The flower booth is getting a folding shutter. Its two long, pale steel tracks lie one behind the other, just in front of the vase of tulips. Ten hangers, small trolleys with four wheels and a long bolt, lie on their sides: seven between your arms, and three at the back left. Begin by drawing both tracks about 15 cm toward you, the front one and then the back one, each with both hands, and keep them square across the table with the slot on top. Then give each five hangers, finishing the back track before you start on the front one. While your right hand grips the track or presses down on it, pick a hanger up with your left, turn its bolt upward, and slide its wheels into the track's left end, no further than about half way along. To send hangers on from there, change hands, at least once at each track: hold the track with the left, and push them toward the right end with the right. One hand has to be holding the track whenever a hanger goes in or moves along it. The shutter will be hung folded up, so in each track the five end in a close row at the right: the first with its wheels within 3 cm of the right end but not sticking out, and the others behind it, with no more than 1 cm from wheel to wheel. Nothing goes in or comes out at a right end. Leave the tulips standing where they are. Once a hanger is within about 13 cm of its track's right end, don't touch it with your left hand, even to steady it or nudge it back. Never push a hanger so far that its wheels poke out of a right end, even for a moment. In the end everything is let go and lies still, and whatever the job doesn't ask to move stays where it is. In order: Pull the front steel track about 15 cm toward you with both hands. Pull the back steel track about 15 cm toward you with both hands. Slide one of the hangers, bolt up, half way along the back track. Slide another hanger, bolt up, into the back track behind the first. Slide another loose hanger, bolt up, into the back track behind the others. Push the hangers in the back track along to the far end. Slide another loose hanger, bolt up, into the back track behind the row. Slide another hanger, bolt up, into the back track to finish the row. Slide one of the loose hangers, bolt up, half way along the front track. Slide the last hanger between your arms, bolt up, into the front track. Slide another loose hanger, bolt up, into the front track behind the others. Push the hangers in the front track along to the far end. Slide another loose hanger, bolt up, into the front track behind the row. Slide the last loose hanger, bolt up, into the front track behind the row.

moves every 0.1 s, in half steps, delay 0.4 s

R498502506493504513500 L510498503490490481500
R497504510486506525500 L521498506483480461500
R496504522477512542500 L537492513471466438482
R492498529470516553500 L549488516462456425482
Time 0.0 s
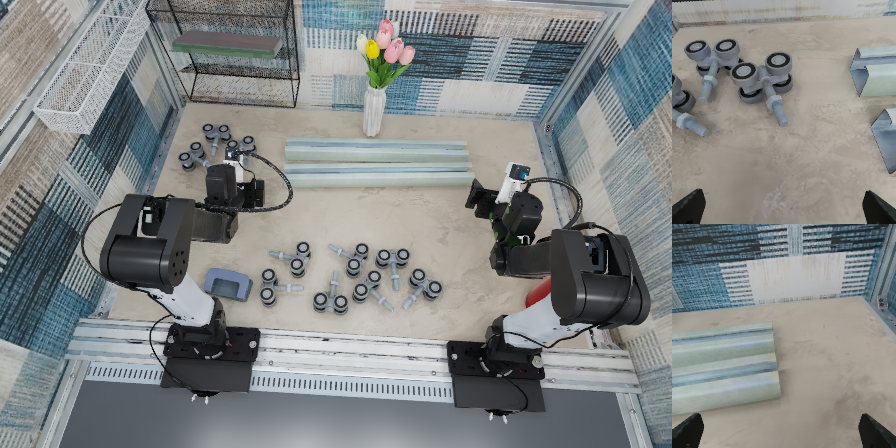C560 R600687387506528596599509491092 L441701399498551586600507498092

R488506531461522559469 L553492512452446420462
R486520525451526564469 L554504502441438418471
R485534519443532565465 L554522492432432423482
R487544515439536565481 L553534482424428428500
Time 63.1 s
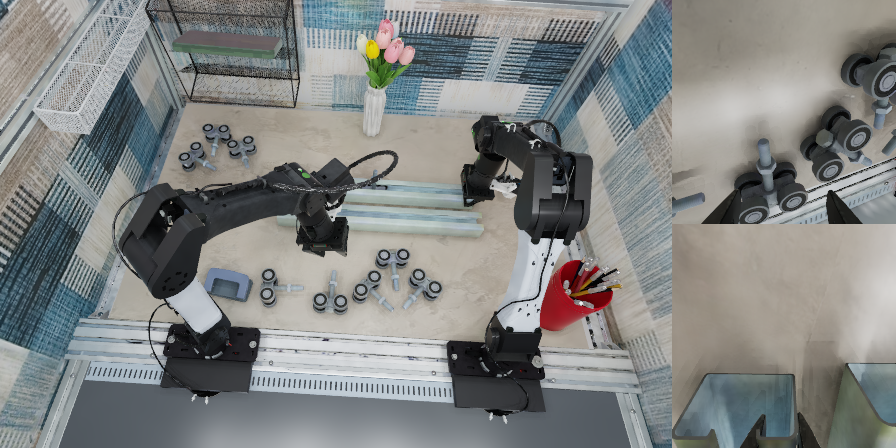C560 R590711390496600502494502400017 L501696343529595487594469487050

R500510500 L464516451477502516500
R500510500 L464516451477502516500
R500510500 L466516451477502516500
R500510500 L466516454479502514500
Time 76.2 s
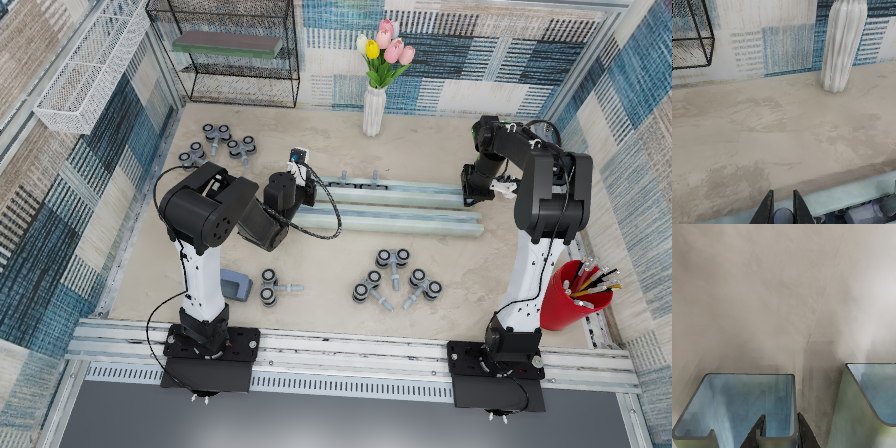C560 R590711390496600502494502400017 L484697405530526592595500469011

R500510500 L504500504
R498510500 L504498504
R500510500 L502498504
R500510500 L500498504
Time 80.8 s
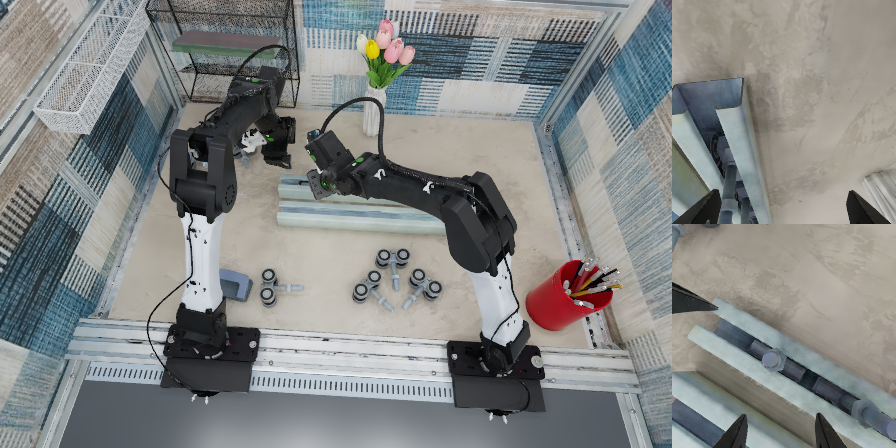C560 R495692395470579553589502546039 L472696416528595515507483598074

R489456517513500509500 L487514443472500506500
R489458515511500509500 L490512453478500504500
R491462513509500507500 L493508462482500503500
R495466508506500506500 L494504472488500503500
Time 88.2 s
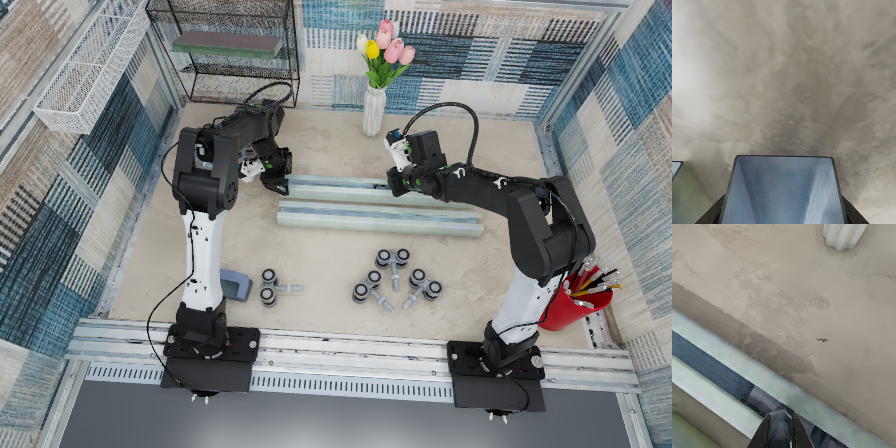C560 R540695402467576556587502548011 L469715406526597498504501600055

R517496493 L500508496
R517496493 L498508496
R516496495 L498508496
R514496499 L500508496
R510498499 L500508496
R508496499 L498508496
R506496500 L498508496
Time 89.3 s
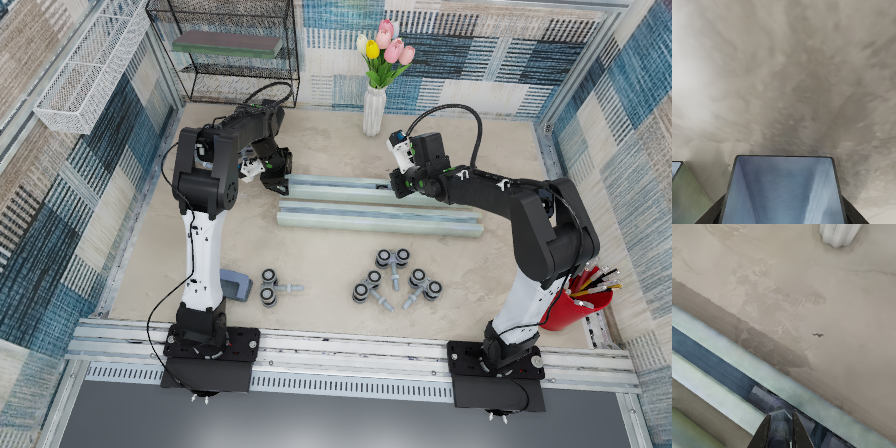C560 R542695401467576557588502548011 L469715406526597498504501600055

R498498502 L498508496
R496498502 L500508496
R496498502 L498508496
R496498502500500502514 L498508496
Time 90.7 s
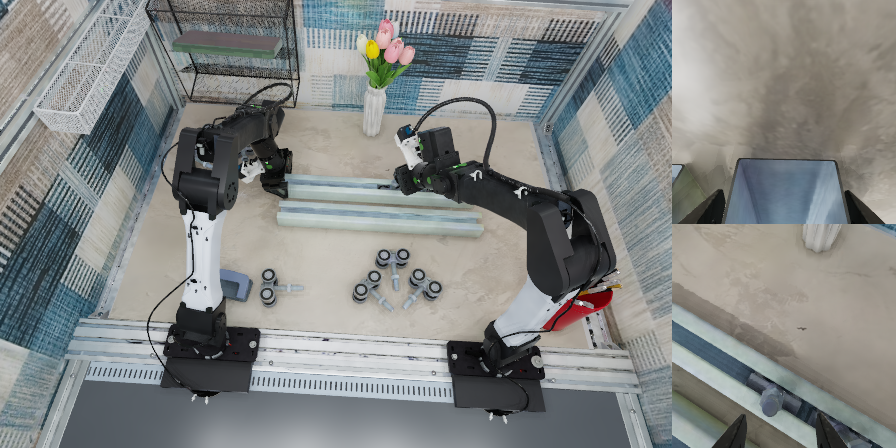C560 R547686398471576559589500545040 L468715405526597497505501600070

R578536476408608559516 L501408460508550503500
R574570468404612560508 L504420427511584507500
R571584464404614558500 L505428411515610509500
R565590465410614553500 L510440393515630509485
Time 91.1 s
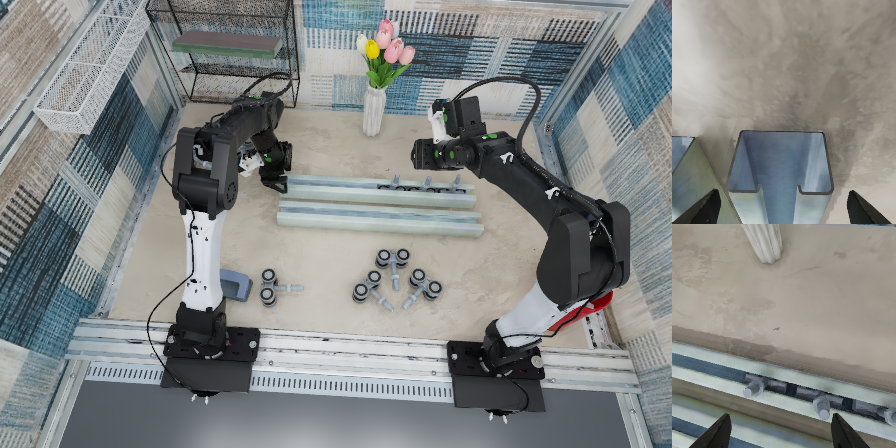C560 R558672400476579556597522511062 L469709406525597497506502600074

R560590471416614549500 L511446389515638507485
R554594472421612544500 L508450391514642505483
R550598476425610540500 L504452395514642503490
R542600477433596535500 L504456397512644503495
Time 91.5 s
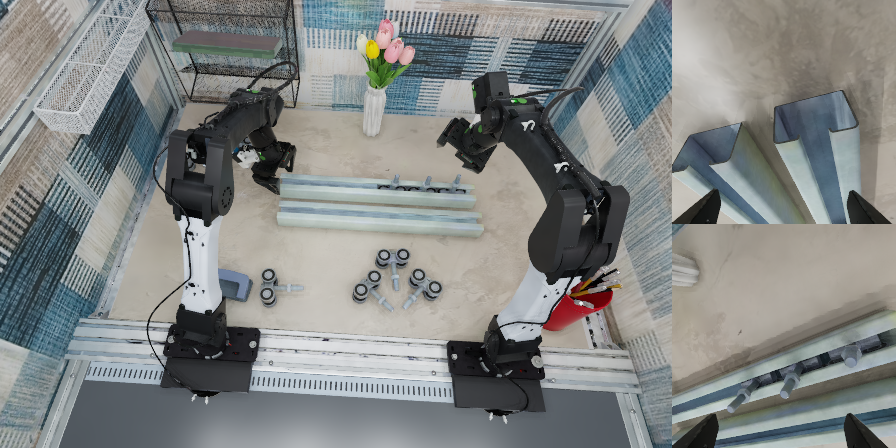C560 R575675399481591537576538447074 L469701397522597491542499591071

R534598479440584531500 L504462399510644501500
R513586481454558524500 L504466399508644499500
R497572486465536517500 L502470400506642500500
R483552487477518514500 L502472402504642498500
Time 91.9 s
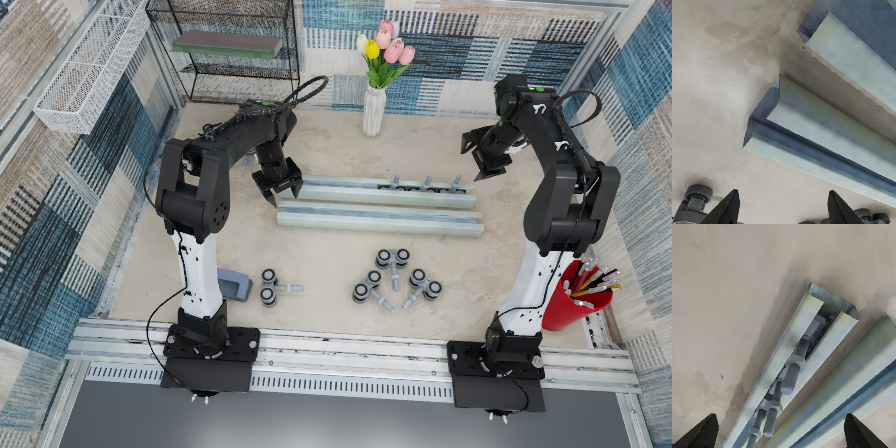C560 R587684398479596519527524407074 L471698380512598484590496544051

R479540490483508511500 L502474402502642498500
R479534490485504511500 L504478403498642496500
R477534490485502509500 L502482404496640496500
R477534490485500509500 L503486407494634496500
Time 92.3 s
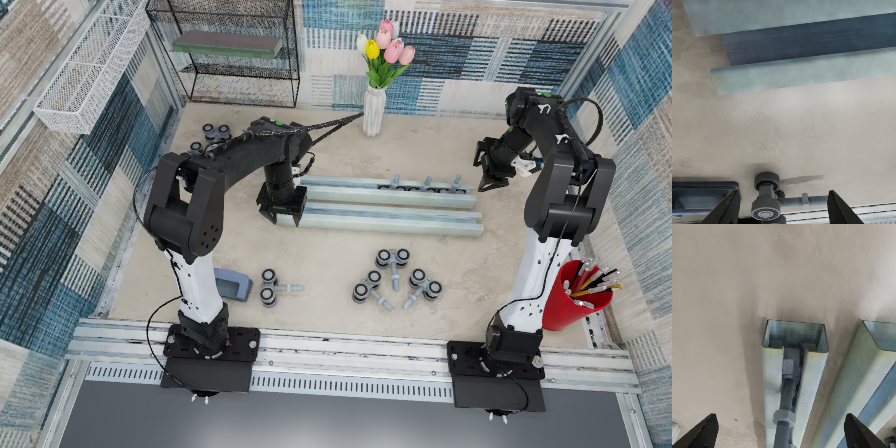C560 R593693397477597509497509400074 L473697363500598481597495476051

R477534490485500509500 L503488409492630497500
R479534490485500509500 L503494430494602496500
R481530489487500509500 L504502448496578496500
R485518491490500507500 L500502474500544498500
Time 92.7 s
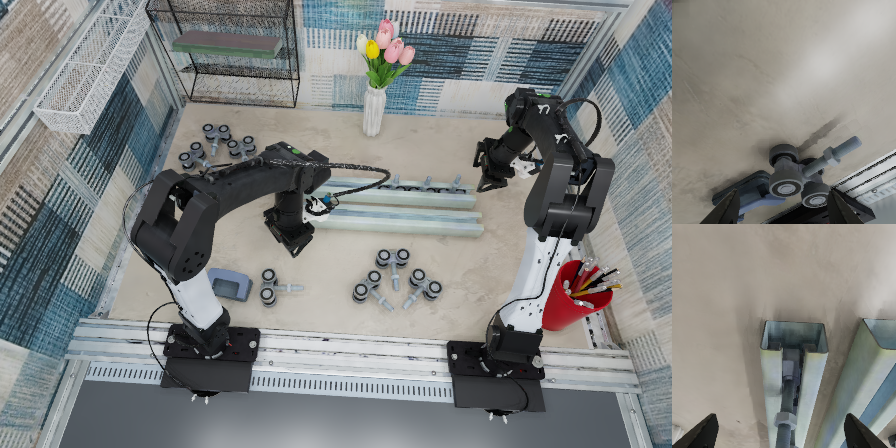C560 R593694397476597509495508400074 L474697346489598481558491419051

R490502495 L501500490502524498500
R492496499 L504492502506512496500
R496498500 L506488504506506496500
L506486502504504496500
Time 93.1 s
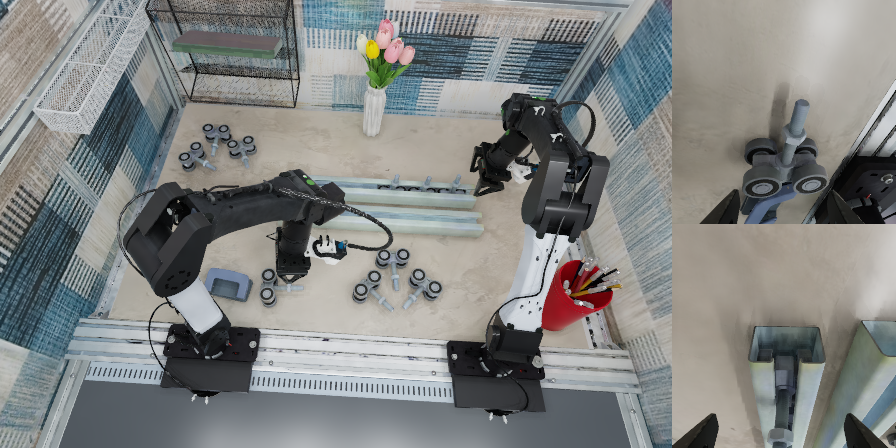C560 R592698396473596504494503400074 L474699334480596483512486402051

L506484502504504496500
L506484500504504496500
L506484502504504496500
L504484502504504496500
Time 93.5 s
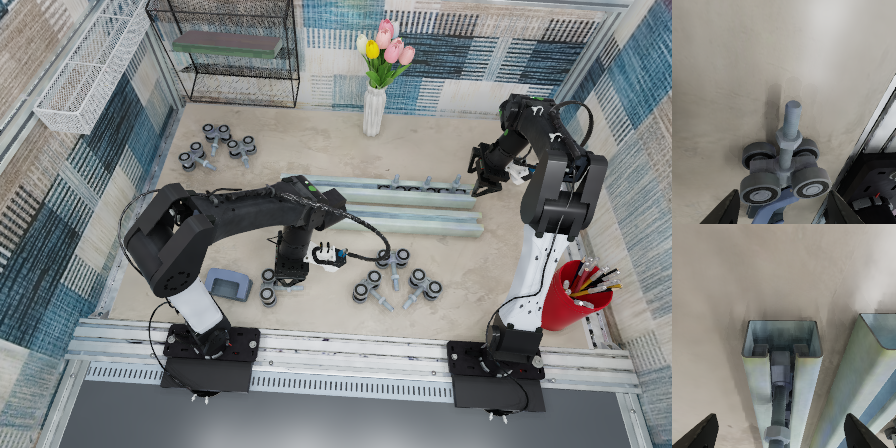C560 R591698396472596503494501400074 L474701333478596484507485401051

L504486502
L502490502
L502494500
L500496500
hold
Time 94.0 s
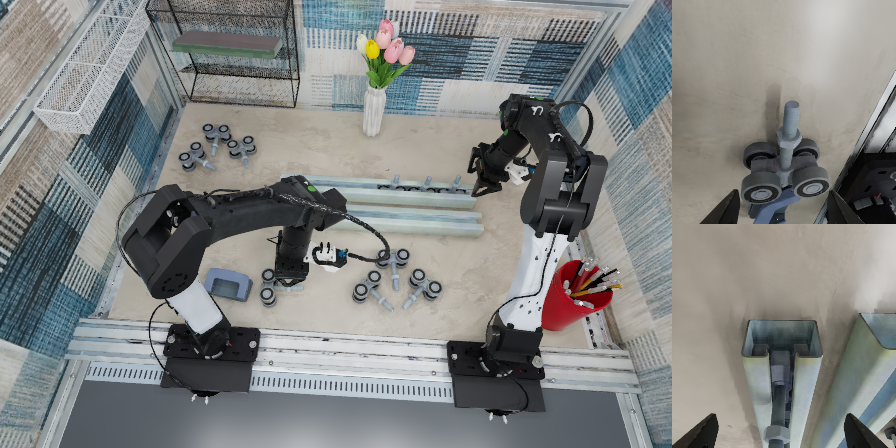C560 R591698396472596503494501400074 L474700333479597486505486401051

hold
hold
hold
R500512502502500500500 L512516499502502498492
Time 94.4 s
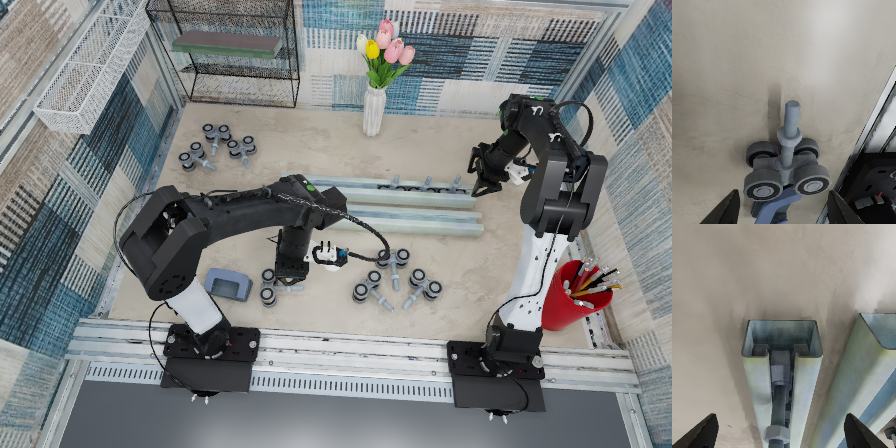C560 R591698396472596503494501400074 L475699333480597486504487401051

R502524506 L524532498504506496492
R502542506504500500500 L534554493504508496485
R502554504 L535574489502508498489
R502564504 L527586490500506500492
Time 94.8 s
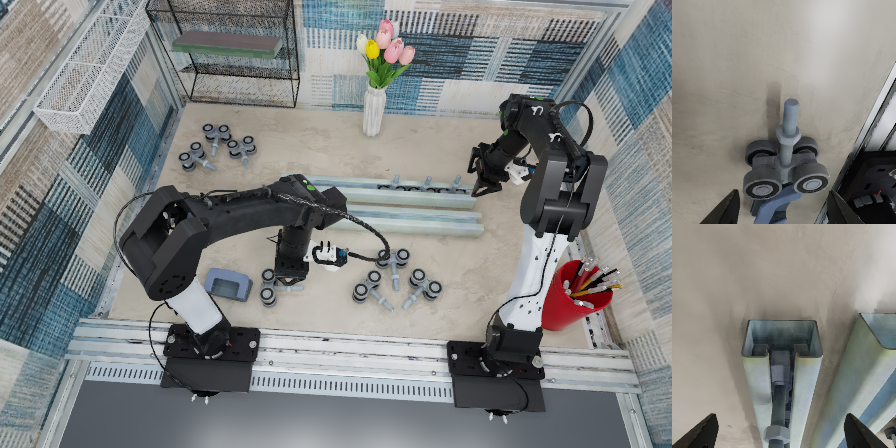C560 R591698396472596503494501400074 L475699333480597486504487401050

R503564508 L521584492
R502554504 L510568495500498500500
R500544498500500500500 L502552494
R502526500 L500536496
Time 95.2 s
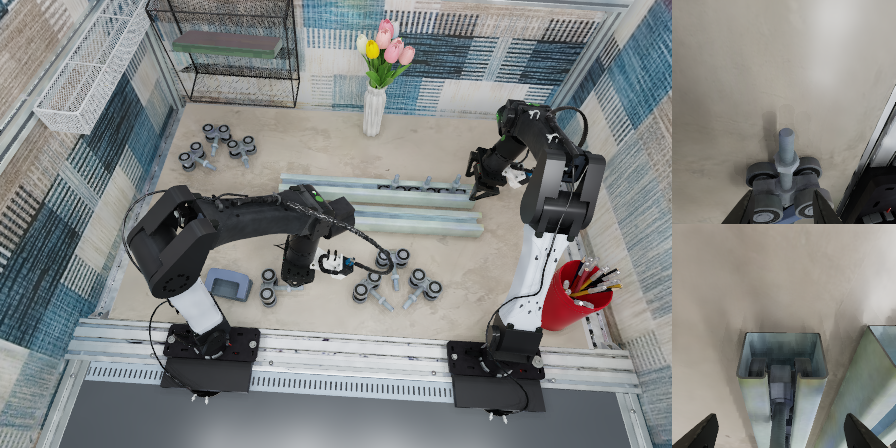C560 R591703396472596503494502400074 L478704332480597489497488401033

R502516502 L500526496
R500510500 L500520496
R500508498 L498520496
R500508498 L498520494498496504500
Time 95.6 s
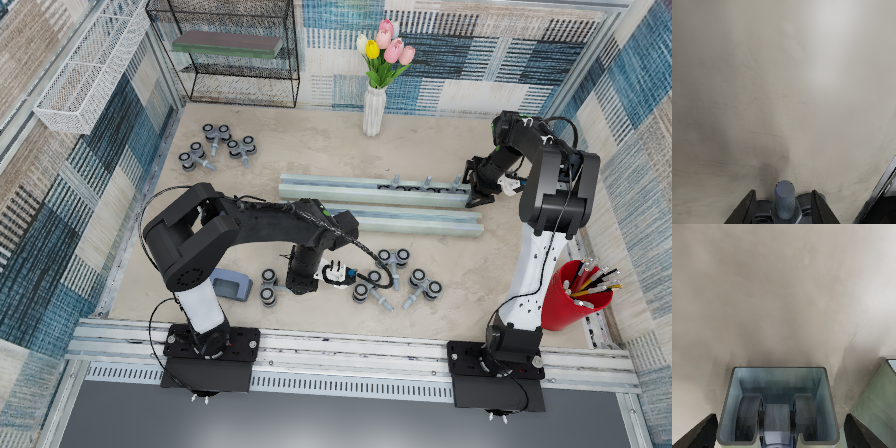C560 R591710396472596503494501400074 L480712331479597489495488401032

R500508496 L496520494496496504500
R500508496 L496516494
R500506496 L498510496
L500504498
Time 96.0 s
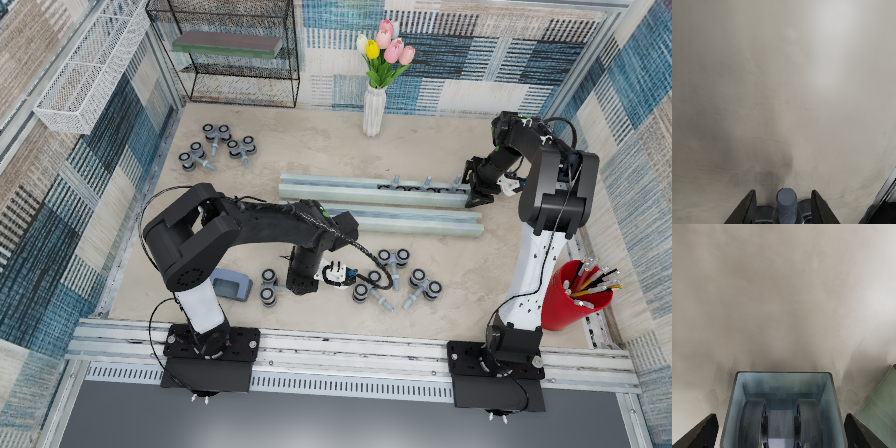C560 R591711396472596504494502400074 L480713331480597490495489401032

hold
hold
hold
hold
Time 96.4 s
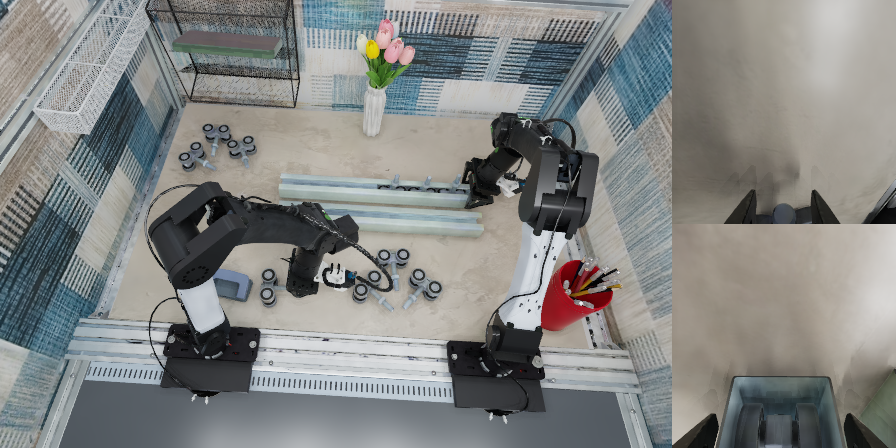C560 R591711396472596503494502400074 L479715330478597489497488401032

hold
R500500500500500500471 L500500498500500500469
R500500500500500500471 L500500498500500500469
R500502500500500500485 L498500500500500500489
R500500500500500500491 L500500500500500500490
R500500500500500500491 L498500500500500500490
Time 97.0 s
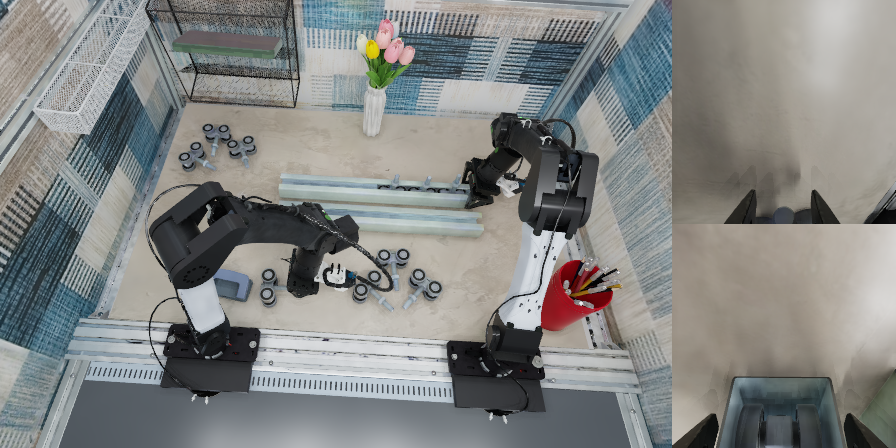C560 R591712396472596504494502400074 L480715330479597489497488401032

R500500500500500500491 L500500500500500500490
R500504502 L500476500
R500508502 L498450502
R500510502 L498414504
R500512502 L498378506
R500512500 L489356513504496498490
R502512500 L475354514502492498490
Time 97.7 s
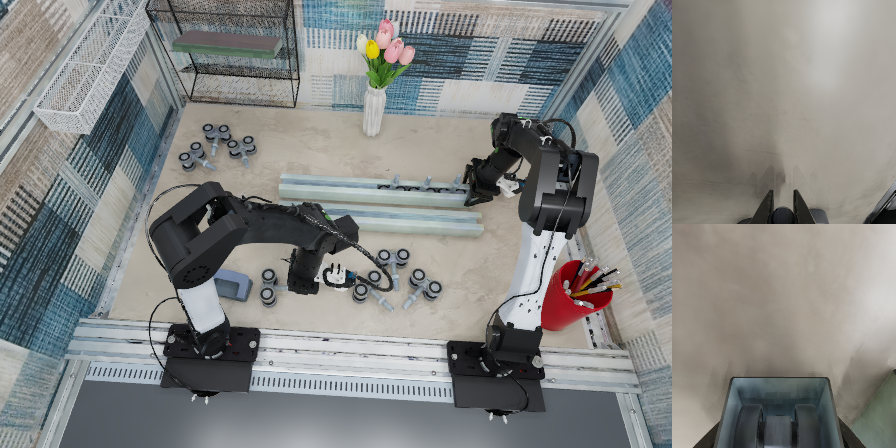C560 R591712396472596503494502400055 L480715330479597488497487401011

R500512498 L452362534507474485490
R500512498 L440372555512460473490
R500512496 L437378587522444454490
R500512498 L444382607534438441490
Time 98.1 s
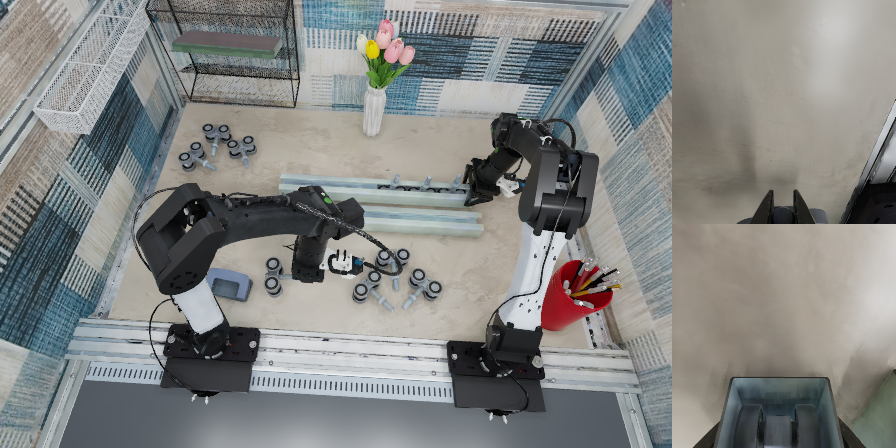C560 R591712396472596503494502400055 L484701333485598491498490401011

R500512498 L454394624543438434490
R502512498 L465402637553440430490
R500512496 L473420645561444429490
R500512498 L476432648567446433490
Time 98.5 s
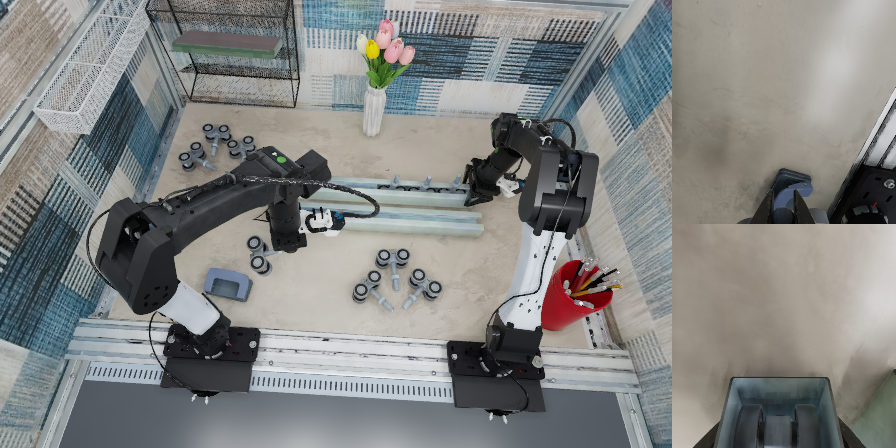C560 R591712396472596503494502400055 L475684344504600496524495403011

R500512498 L477448642567452439490
R500512496 L479448642572456444490
R502512498 L481446640576462450490
R502512498 L481440638579466456490
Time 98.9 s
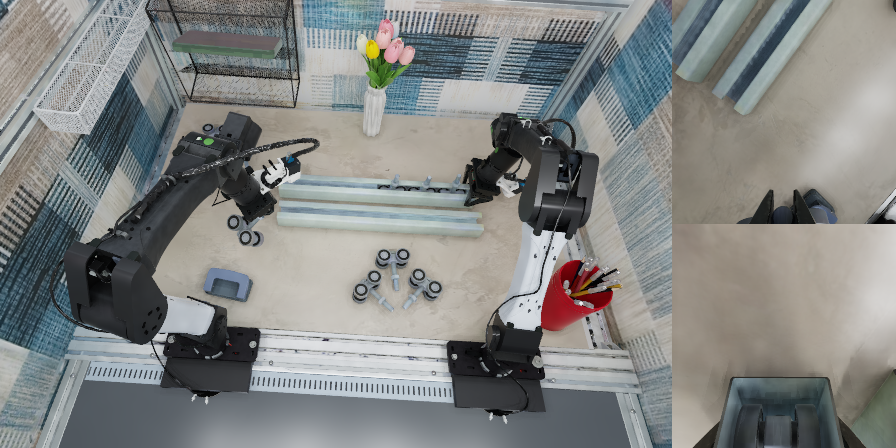C560 R591712396472596503494502400055 L464676362529593522559500419011

R500512498 L482434632581470462490
R500512498 L480426630582472466490
R500512498 L482426626580476472490
R500512498 L479424622580478474490
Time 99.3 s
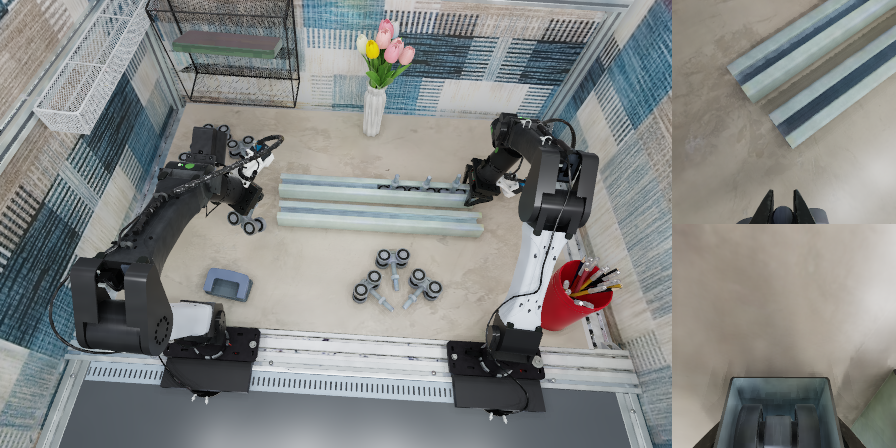C560 R591712396472596503494502400055 L457683375538580546579498439011

R500512498 L479424616579480478490
R500512498 L477420612579482480490
R500512498 L476412608579482484490
R500512498 L474404604581484488490
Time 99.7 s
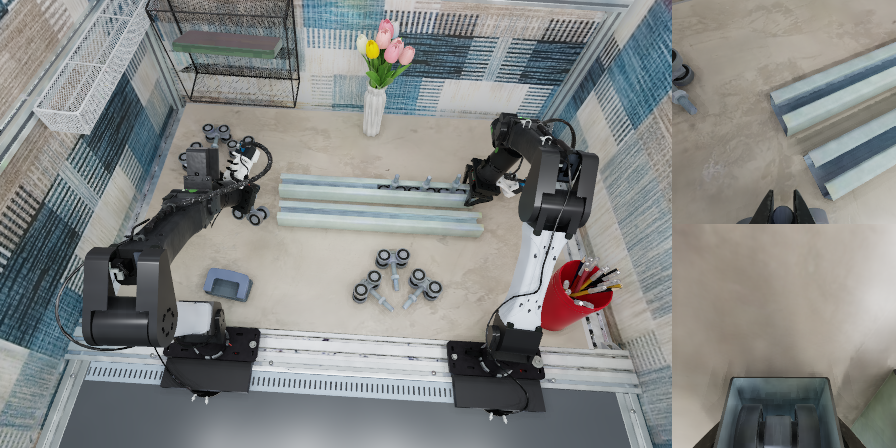C560 R591712396472596503494502400055 L453690386538566565588497453011

R500512498 L479408586570486493490
R500512498 L479428566554488496490
R500512498 L484428547542492499490
R500512498 L485430537536494499490
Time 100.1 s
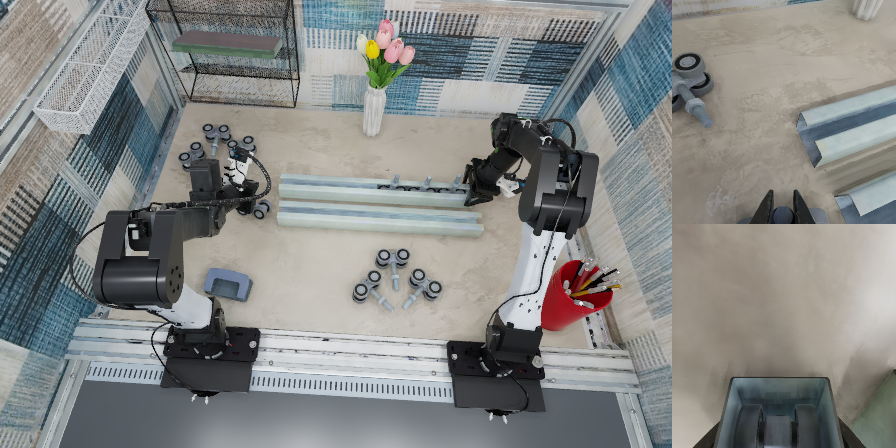C560 R591712396472596503494502400055 L451698395536553577592494461011

R500512498 L486430531532494501490
R500512498 L488430531532494501490
R500512496 L488430531532494501490
R500512498 L488430531532496501490
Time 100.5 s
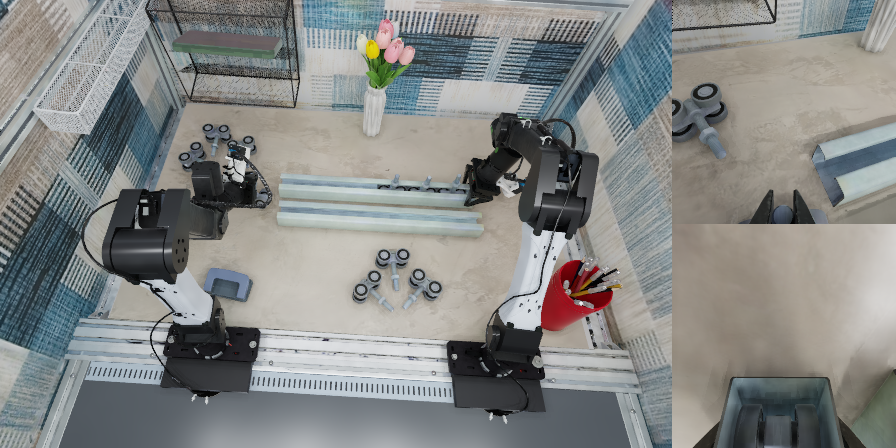C560 R591712396472596503494502400055 L450697400535543584593496464011

R500512498 L490432531532496501490
R500512498 L494434529530498502490
R500512498 L498440524528500502490
R500512496 L500448520522500500490
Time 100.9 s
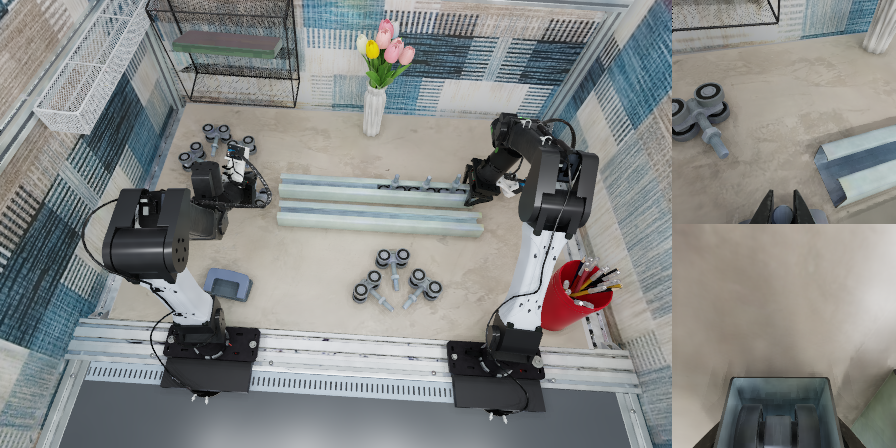C560 R591712396472596503494502400055 L449697401534542584593496465011

R500512498 L499456518518500501490
R500512498 L501464514514500501490
R500512498 L501472512512500501490
R500512498 L501478508508500501490
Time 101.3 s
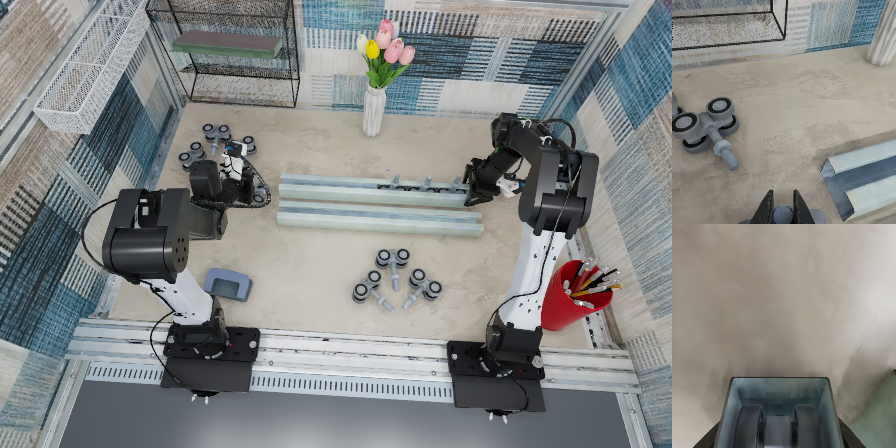C560 R591712396472596503494502400055 L448694402532537587594498466011

R500512498 L500488504
R500512498 L500494500
R500512498
R500512498
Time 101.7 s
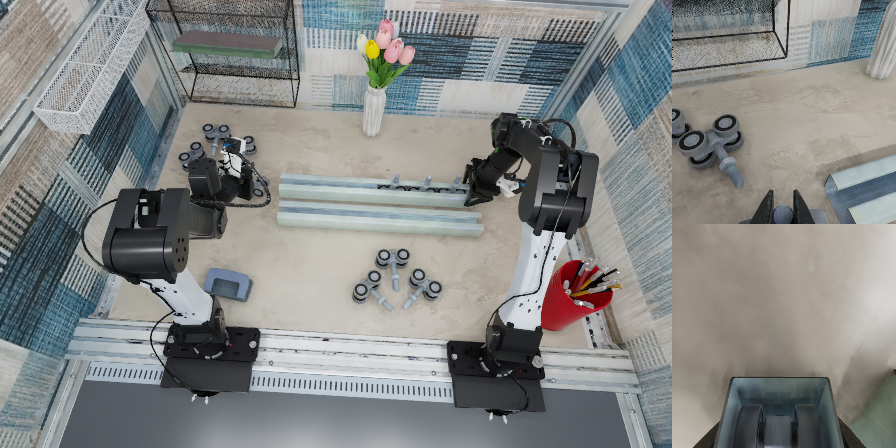C560 R591712396472596503494502400055 L448690404532532589594501466011

R500512496 L504500506506502498490
R500512498 L507504511514502497490
R500512496 L511518515516502495490
R500512498 L513540513511504493490
R500512498 L513550509509504491490
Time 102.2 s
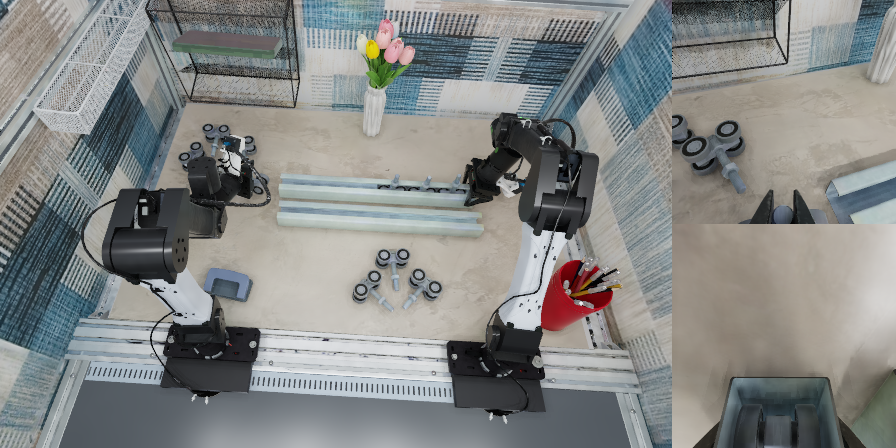C560 R591712396472596503494502400055 L448689405532531590594501466011

R500512498 L516550505509504491490
R500512498 L526540500507504491490
R500512498 L534532495504504494490
R500512498 L540520493
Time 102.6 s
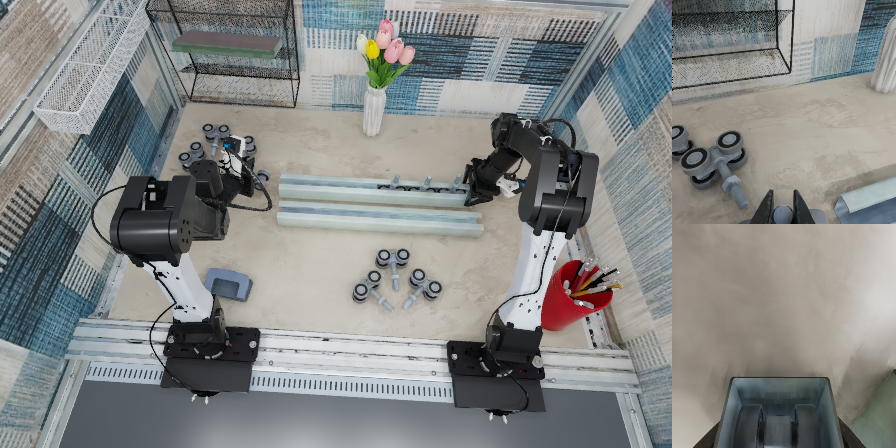C560 R591712396472596503494502400055 L448692408532524592594502467011

R500512498 L539516491498500498490
R500512498 L535520491
R500512498 L534524493494496498490
R500512498 L522524500494494498490
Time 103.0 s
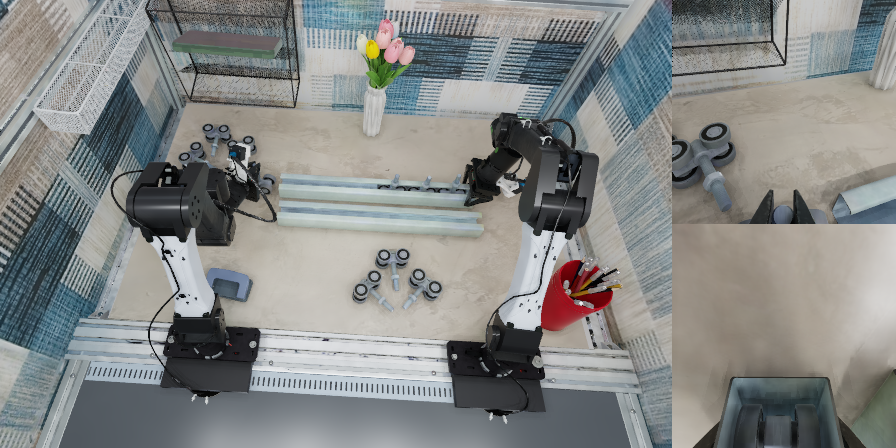C560 R591712396472596503494502400055 L450698409534521592594500465011

R500512498 L515522509494492498490
R500512498 L509520509494484498490
R500512498 L505518508496474498490
R500512496 L508520501496466498490
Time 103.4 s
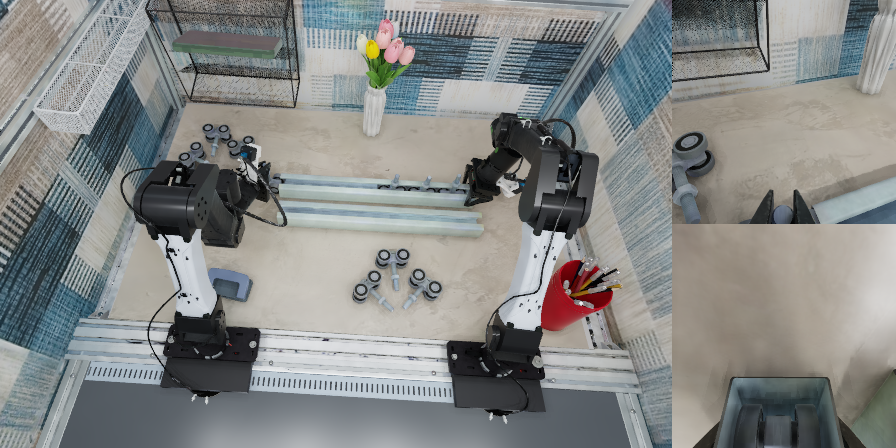C560 R591712396472596503494502400055 L457697409535519592593500464011

R500512496 L510520495496462498490
R500512496 L515520493496470498490
R500512496 L517518493496476498490
R500512496 L520520494496482500490
